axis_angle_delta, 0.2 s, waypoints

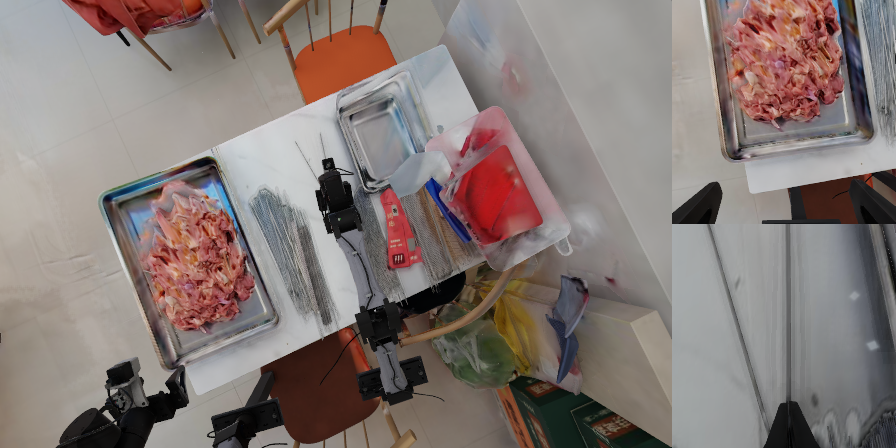R 617 -212 48, 51 -3 -86, -6 -100 0, 2. L 275 271 314, 44 -1 -90, -1 -100 1, 92. Camera 454 -176 1031, 5 -2 -100, -27 -96 0

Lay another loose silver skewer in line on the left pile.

right position: -2.7 2.5 1.4; rotation: 0.02 0.20 0.98 1.4; gripper: 0.0
left position: 0.0 0.0 0.0
